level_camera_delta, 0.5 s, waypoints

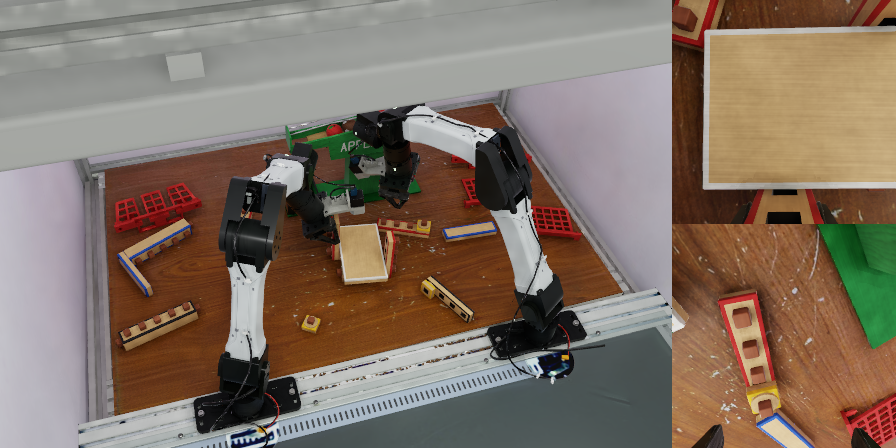R 165 1048 1054, 16 97 17, 30 -22 93, 71. L 10 1090 957, 50 87 6, 11 0 -99, 31. Camera 1164, 1 74 67, 100 -1 0

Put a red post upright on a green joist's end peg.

R510537489479492490501 L497500501500501499469
